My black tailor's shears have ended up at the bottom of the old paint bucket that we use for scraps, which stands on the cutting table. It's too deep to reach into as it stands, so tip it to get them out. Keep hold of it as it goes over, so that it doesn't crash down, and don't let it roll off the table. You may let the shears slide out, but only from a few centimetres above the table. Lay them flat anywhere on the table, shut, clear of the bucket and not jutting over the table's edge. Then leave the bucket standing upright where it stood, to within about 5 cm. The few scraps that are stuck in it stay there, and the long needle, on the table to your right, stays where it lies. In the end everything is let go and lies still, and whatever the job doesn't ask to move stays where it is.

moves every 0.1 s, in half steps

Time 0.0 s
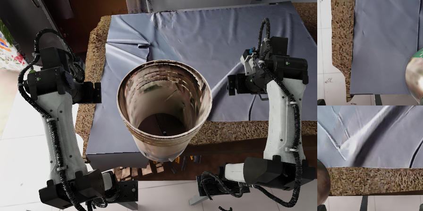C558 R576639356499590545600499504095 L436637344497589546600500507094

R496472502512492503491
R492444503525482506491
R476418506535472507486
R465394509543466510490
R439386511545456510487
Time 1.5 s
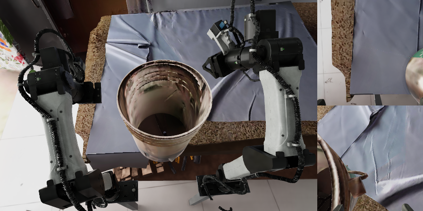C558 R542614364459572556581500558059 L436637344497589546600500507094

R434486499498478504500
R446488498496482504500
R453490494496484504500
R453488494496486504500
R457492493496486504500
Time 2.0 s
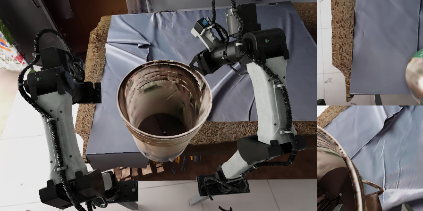C558 R532614366454573550574501567059 L436637344497589546600500507094

R465492493496488504500
R471490492496490504500
R473490492496492504500
R473490492496492504500
R473492490496492504500
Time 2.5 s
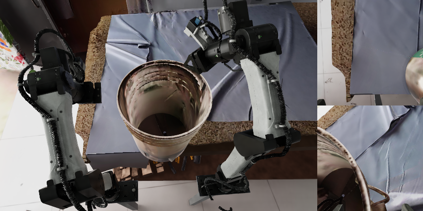C558 R528614367452574547571502570059 L436637344497589546600500507094

R475492492496492504500
R481492490496494504500
R485492491498496504500
R489492489
R491492489
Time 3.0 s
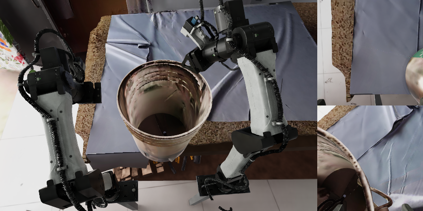C558 R526615367451574545570502572059 L436637344497589546600500507094

R491492491
R491492491
R493492491
R495492490
R496492494
R496494494
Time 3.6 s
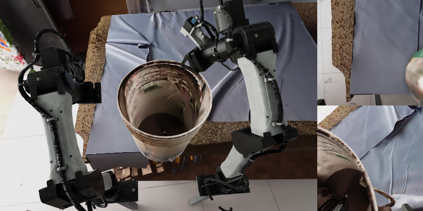C558 R525614366450574545569503572059 L436637344497589546600500507094

R498496496
hold
hold
hold
R502528500493500493489
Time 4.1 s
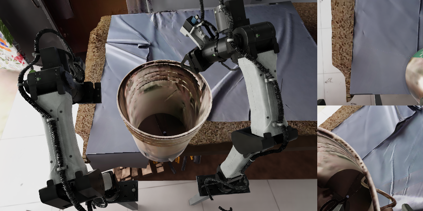C558 R525613366449574545569504572056 L436637344497589546600500507094

R502550500489498489489
R504550500489498489494
R506548501493500487492
R508536501499500486492
R510536503499500486495
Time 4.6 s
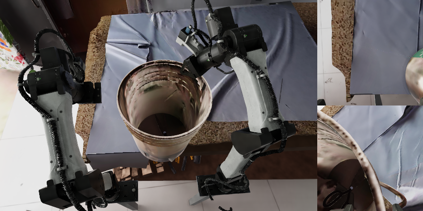C558 R524624365452581534568510572041 L436637344497589546600500507094

R510520505505500488500
R513512509509500489495
R511512509509500489495
R511514507509500489500
R511510507509500489500
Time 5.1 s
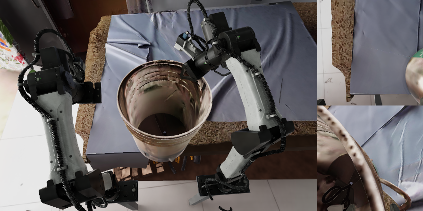C558 R524629365456584530569511572036 L436637344497589546600500507094

R511508507511500489500
R511508509511500489500
R513508509509500489500
R513502509511500491465
R511502507509498491465
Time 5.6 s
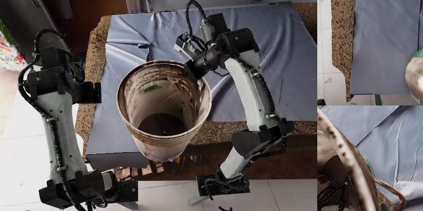C558 R525630366459585533570506572015 L436637344497589546600500507094

R506506498504498496485
R501508494500496498487
R501508494500496498487
R501508494500496498487
R501508494
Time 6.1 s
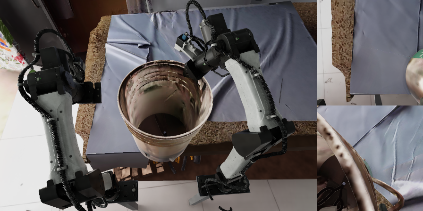C558 R525630366460585534570504571014 L436637344497589546600500507094

R501508494
R501508494
R501508494
R501508494
R501508494
R501508494
R501508494
R501508494
R501508494
R501508494
R501508494
R501508494
R503496492502500496490
R507484487503506494490
R515466483505512492490
R522450478507520489490
R536442477509528489490
R552438474511536491490
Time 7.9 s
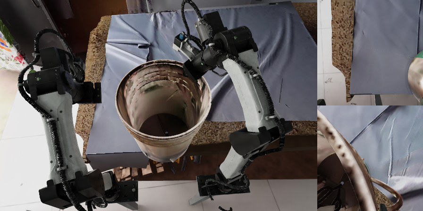C558 R525628365467587536573499569014 L436637344497589546600500507094

R577444482512544495490
R592448492512548499490
R604446501516550501490
R615442507520552500490
R617438506524554500490
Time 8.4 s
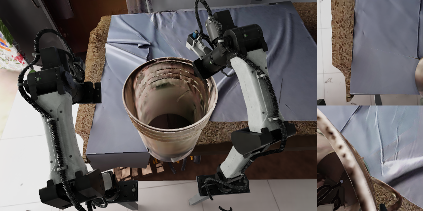C558 R537628365477590538584499554014 L436637344497589546600500507094

R615438507526554500490
R611442509526554500490
R607446509526554500490
R601446512526552500490
R602448516526554500490
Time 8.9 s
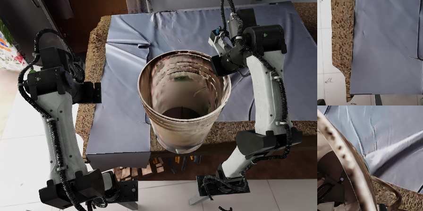C558 R554627366489590542594496534014 L436637344497589546600500507094

R602446518528556500490
R606446521530556498490
R606446523530558496490
R607446527532560493490
R607444531531560491490
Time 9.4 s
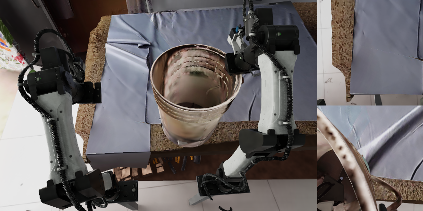C558 R567627367498590543599496512014 L436637344497589546600500507094

R607444535531560491490
R612444541533562489490
R610444545533560487490
R594444540533554487490
R588442541533550485490
